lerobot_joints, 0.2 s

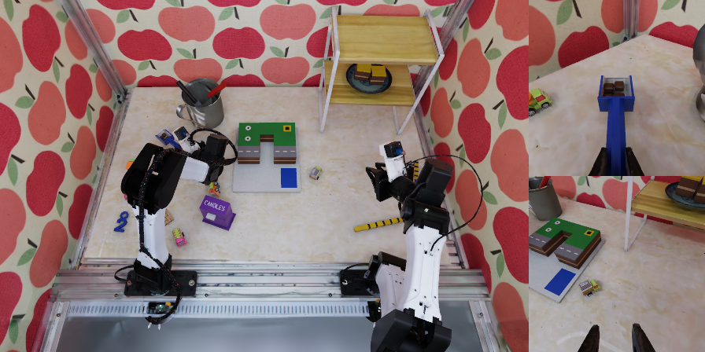R joints -20 41 36 -30 -39 -25, 260 -288 215, 80 37 -47, 41 -91 0, 27. L joints -22 117 54 17 -64 -41, 433 295 62, 62 72 -32, 75 -66 -5, 16. Camera -177 -2 968, 48 1 -87, 0 -100 -1
{"right_j1.pos": -20.4, "right_j2.pos": 41.5, "right_j3.pos": 35.6, "right_j4.pos": -30.4, "right_j5.pos": -39.0, "right_j6.pos": -24.6, "right_grip.pos": 30, "left_j1.pos": -21.7, "left_j2.pos": 117.2, "left_j3.pos": 53.6, "left_j4.pos": 16.6, "left_j5.pos": -64.1, "left_j6.pos": -41.2, "left_grip.pos": 17}

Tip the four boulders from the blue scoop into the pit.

{"right_j1.pos": -20.4, "right_j2.pos": 41.5, "right_j3.pos": 35.6, "right_j4.pos": -30.4, "right_j5.pos": -39.0, "right_j6.pos": -24.6, "right_grip.pos": 30, "left_j1.pos": -27.4, "left_j2.pos": 110.6, "left_j3.pos": 48.8, "left_j4.pos": 17.1, "left_j5.pos": -65.1, "left_j6.pos": -41.3, "left_grip.pos": 0}
